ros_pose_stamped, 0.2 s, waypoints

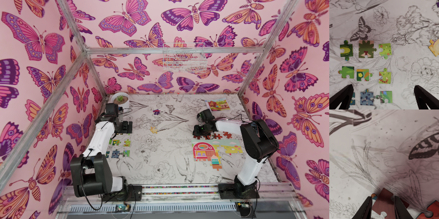R 353 -139 19, 28 27 -92, 11 -96 -25, 35. L 320 332 141, 42 0 -91, 0 -100 0, 92. Camera -137 90 879, 63 -1 -77, -2 -100 0
right_pose: {position: {x: 0.3534, y: -0.1392, z: 0.0193}, orientation: {x: -0.979, y: -0.037, z: -0.148, w: 0.135}}
right_gripper: {position: 0.0346}
left_pose: {position: {x: 0.3196, y: 0.3317, z: 0.1411}, orientation: {x: 0.977, y: 0.000, z: 0.214, w: 0.001}}
left_gripper: {position: 0.0924}

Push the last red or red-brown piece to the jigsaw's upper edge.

right_pose: {position: {x: 0.3781, y: -0.1293, z: 0.0612}, orientation: {x: -0.971, y: -0.040, z: -0.184, w: 0.147}}
right_gripper: {position: 0.0362}
left_pose: {position: {x: 0.3196, y: 0.3314, z: 0.1409}, orientation: {x: 0.977, y: -0.006, z: 0.213, w: 0.005}}
